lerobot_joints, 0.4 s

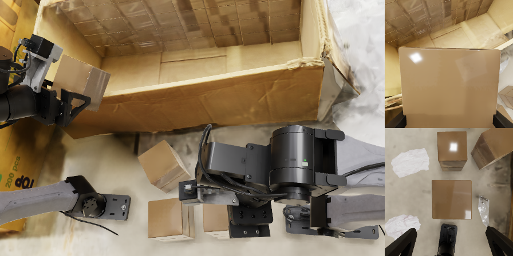R joints 87 56 74 -83 -4 -10, -9 -118 257, -7 41 -91, 99 15 0, 92. L joints -39 61 101 -92 -9 -13, 169 208 369, 56 -25 -79, -40 -92 0, 78. Camera -115 -204 853, 38 27 -88, 10 -96 -25
{"right_j1.pos": 87.4, "right_j2.pos": 56.0, "right_j3.pos": 73.5, "right_j4.pos": -82.5, "right_j5.pos": -4.2, "right_j6.pos": -9.5, "right_grip.pos": 100, "left_j1.pos": -39.2, "left_j2.pos": 61.4, "left_j3.pos": 100.5, "left_j4.pos": -91.6, "left_j5.pos": -8.5, "left_j6.pos": -12.5, "left_grip.pos": 85}

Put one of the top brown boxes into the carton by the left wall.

{"right_j1.pos": 91.2, "right_j2.pos": 59.8, "right_j3.pos": 65.6, "right_j4.pos": -76.1, "right_j5.pos": -1.0, "right_j6.pos": -4.5, "right_grip.pos": 100, "left_j1.pos": -7.2, "left_j2.pos": 76.8, "left_j3.pos": 106.3, "left_j4.pos": -84.7, "left_j5.pos": -0.7, "left_j6.pos": -1.0, "left_grip.pos": 69}
